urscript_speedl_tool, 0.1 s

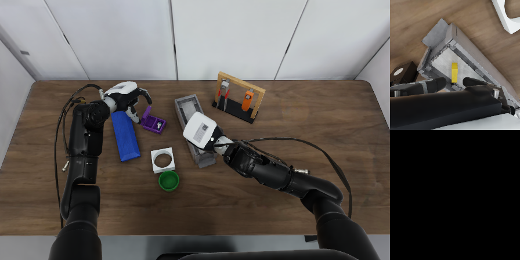R 27 737 368, 11 97 24, -91 0 42, 24, tips -46 136 168, -42 174 165, -39 123 101, -55 122 97, -76 121 92. L -173 747 474, 46 87 -17, 35 0 94, 72, tips 33 111 180, 31 201 175, 27 120 107, 46 120 106, 66 124 106. Camera 828, 0 88 47, 100 0 0

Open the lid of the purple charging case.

speedl(in_tool([0.000, 0.000, 0.000, 0.00, 0.00, 0.00]), a=5) # right
rq_move(200) # right
set_thumb([0.000, 0.000, 0.000]) # right
set_index([0.000, 0.000, 0.000]) # right
set_middle([0.000, 0.000, 0.000]) # right
set_ring([0.000, 0.000, 0.000]) # right
set_little([0.000, 0.000, 0.000]) # right
speedl(in_tool([-0.004, 0.000, 0.010, -0.01, 0.63, -0.04]), a=5) # left
rq_move(41) # left
set_thumb([0.000, 0.000, 0.000]) # left
set_index([0.000, 0.000, 0.000]) # left
set_middle([0.000, 0.000, 0.000]) # left
set_ring([0.000, 0.000, 0.000]) # left
set_little([0.000, 0.000, 0.000]) # left
